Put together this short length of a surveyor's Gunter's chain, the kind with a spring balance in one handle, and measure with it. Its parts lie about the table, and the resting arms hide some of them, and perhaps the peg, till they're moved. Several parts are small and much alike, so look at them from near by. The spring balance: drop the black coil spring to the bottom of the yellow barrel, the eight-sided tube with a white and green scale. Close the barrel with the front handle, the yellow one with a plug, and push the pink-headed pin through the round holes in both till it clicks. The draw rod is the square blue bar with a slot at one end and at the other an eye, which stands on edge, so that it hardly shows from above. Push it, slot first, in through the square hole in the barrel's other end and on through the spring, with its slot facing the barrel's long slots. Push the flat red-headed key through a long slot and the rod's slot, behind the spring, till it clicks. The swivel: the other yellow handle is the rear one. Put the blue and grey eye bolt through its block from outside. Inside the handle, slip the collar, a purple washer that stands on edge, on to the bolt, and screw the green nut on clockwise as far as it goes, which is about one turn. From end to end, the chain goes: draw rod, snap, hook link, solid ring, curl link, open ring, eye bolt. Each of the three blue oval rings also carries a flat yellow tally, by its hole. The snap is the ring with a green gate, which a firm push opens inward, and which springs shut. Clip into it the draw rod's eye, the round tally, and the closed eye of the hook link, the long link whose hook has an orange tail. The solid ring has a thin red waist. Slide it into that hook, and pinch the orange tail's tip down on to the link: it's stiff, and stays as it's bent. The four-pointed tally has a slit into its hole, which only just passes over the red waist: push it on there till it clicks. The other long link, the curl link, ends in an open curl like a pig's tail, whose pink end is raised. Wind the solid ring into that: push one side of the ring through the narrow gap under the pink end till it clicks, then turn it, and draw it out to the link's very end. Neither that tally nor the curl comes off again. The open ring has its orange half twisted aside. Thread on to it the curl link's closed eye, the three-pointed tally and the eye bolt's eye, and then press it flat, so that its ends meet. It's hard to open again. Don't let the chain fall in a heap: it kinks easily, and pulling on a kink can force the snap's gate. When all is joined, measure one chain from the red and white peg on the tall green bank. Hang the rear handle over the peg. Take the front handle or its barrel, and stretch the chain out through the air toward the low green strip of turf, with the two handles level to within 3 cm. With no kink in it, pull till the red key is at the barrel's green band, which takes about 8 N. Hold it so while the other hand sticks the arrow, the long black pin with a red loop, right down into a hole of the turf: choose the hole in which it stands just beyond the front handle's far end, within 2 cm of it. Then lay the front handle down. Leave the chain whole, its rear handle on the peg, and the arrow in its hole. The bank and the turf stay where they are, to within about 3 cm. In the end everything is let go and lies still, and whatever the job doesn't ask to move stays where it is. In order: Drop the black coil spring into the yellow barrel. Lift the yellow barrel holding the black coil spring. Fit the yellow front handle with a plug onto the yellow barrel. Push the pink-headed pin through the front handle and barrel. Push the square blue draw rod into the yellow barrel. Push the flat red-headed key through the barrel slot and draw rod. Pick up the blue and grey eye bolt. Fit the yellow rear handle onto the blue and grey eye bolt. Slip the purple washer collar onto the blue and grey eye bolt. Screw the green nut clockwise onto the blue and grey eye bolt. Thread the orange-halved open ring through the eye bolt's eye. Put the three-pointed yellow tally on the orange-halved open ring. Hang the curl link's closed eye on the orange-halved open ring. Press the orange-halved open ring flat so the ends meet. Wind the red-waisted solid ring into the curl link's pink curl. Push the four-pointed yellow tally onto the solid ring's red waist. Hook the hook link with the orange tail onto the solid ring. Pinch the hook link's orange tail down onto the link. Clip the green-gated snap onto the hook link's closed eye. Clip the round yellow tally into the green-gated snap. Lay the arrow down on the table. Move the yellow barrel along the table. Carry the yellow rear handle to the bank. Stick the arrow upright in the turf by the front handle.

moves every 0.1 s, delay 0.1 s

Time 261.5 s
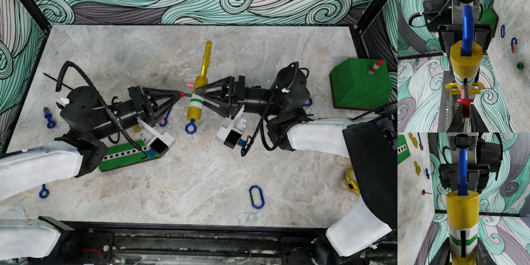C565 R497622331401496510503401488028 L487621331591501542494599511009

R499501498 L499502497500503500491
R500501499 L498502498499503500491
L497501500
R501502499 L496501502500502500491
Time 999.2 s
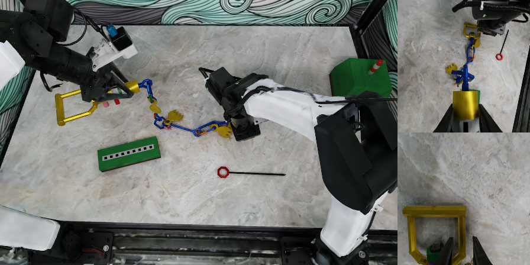C565 R532670332524595520524514404022 L460620334563577511536484408028

R501509504 L508499492494502492490
R501509504 L508499492494502492490
R501509503 L508499492494502492490
R500509503 L508499492494502493490
R500509503 L508500492494502493490
R500509504 L508500493495502493490
R500509504 L507500494496502494490
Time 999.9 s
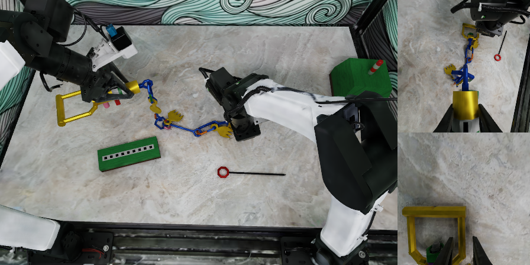C565 R532670331524595520524514404022 L460620333564576510536482408028

R500509503 L507500494496502494490
R500509504 L507500494496502494490
R500509504 L507500494496502494490
R500509503 L507500494496502494490
R500509503 L507500494496502494490
R500509504 L507500494496502494490
R500509504 L506501494496502495490
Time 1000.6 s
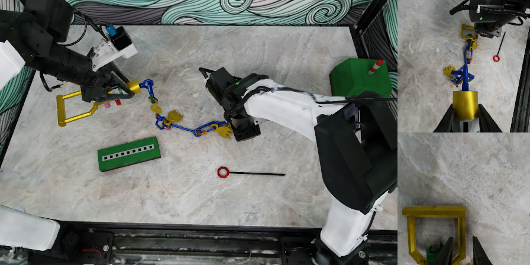C565 R532670331524595520524514404022 L461620333566575509535481408028

R500509503 L504502495496501496490
R500509504 L502502496497501498490
R500509504 L501501498
R500509504 L501501498
